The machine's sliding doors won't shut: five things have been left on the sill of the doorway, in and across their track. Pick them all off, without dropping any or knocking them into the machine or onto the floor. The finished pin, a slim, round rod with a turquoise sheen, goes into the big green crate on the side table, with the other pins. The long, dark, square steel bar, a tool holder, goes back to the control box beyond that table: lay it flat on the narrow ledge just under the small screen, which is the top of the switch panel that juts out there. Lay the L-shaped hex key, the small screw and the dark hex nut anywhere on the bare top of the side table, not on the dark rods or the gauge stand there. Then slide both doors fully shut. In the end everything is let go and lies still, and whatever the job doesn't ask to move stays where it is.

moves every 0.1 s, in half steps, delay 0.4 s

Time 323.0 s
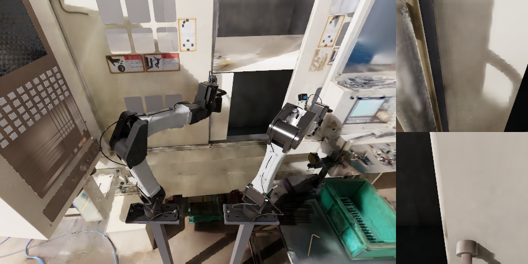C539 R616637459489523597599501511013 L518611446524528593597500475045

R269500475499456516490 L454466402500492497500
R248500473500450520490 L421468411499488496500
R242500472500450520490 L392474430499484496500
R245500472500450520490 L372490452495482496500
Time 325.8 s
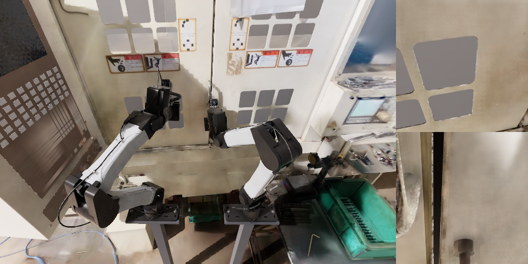C539 R522637449505521598599489497014 L474605420510535593599500489045

R490500500499488516490
R490500500499488513490
R490500500499488513490
R490500500499488513490
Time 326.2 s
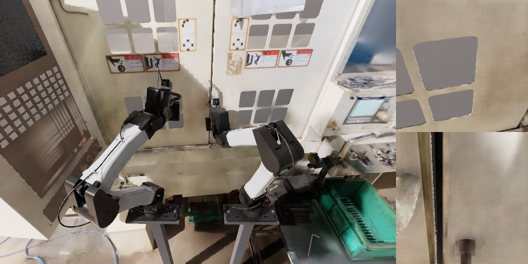C539 R521637449498522598600493504013 L474605420510535593599500489045

R490500500499488513490
R490500500499488513490
R490500500499490513490
R490500500499490513490
R490500500499490513490
R490500500499490513490
R490500500499490513533
R490500500499490513533
R489506498497488510523
R486512495495488504500
R488512494494490499500
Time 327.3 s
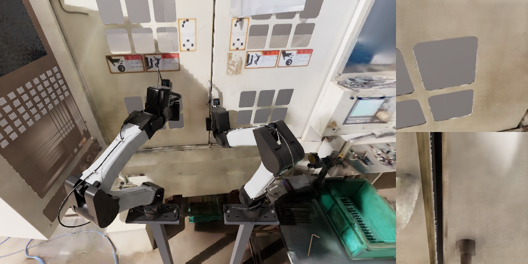C539 R521636449497521598600494504017 L474605420510535593599500489045

R494512495496494498500
R499508478
R503504460
R510496429
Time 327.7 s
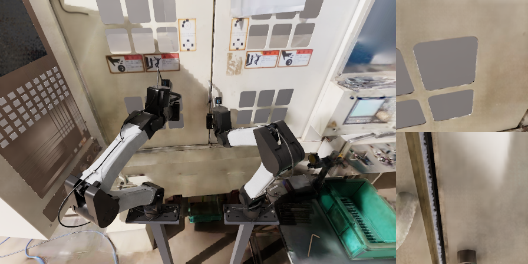C539 R521635450493520598600500507045 L474605420510535593599500489045

R509492407
R511492413
R515492432500508497500
R516508464496510495500
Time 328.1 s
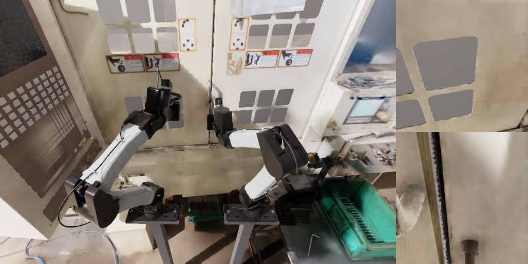C539 R521634444490521597599501510045 L474605420510535593599500489045

R514518485496510495500
R510522497496508495500
R508524497495506494500
R505520496495506494500
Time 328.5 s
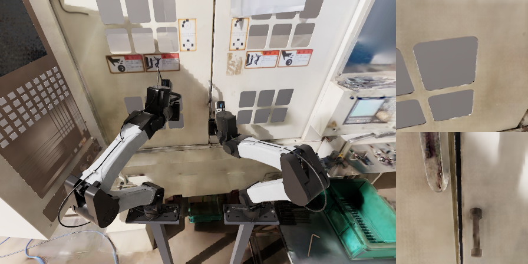C539 R521630432488520597599502512045 L474605420510535593599500489045

R505520496496506495500
R504518499496504495500
R504514499
R501506502
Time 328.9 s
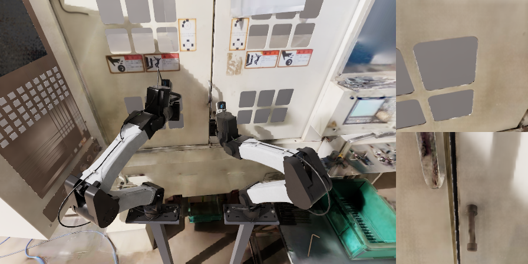C539 R522630431490520597599501510045 L474605420510535593599500489045

R498506501
R498506501
R498504501
hold
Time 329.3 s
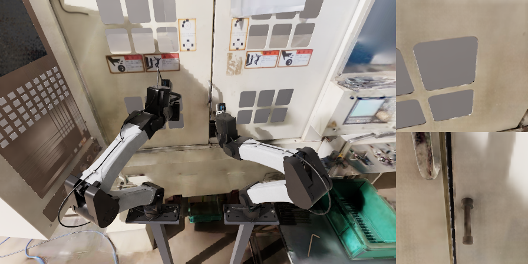C539 R523632431492521597600500508045 L474605420510535593599500489045

hold
hold
hold
hold
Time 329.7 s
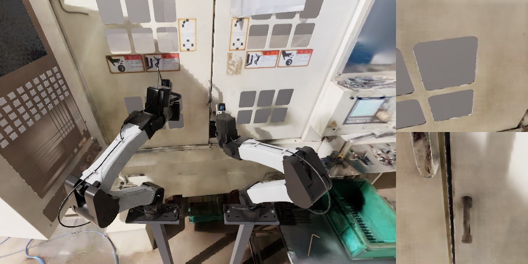C539 R523632431492521597600500508045 L474605420510535593599500489045

hold
hold
hold
hold
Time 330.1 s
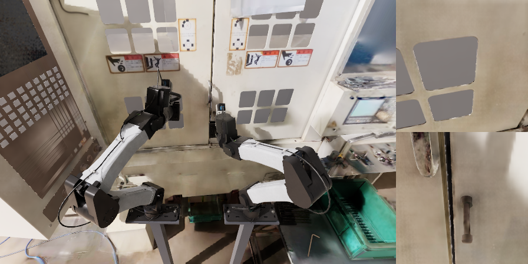C539 R523632431492522597600500508045 L474605420510535593599500489045

hold
hold
hold
hold
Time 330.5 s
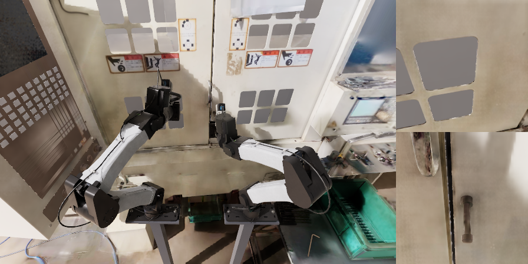C539 R523632431492522597600500508045 L474605420510535593599500489045

done
